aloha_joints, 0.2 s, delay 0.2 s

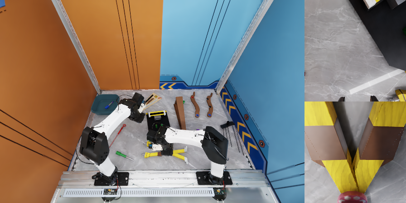R joints 63 108 77 -69 6 -17, 148 -48 42, 2 -23 -97, 99 -14 5, 22. L joints -25 95 81 -61 0 0, 328 152 141, 24 -10 -97, -43 -91 -1, 26. Camera -129 51 876, 64 1 -76, 0 -100 -1
[-0.438, 1.656, 1.420, -1.063, -0.001, -0.005, 0.27, 1.108, 1.889, 1.338, -1.198, 0.113, -0.303, 0.23]

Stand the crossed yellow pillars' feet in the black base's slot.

[-0.438, 1.656, 1.420, -1.063, -0.001, -0.005, 0.27, 1.105, 1.888, 1.335, -1.198, 0.106, -0.304, 0.38]
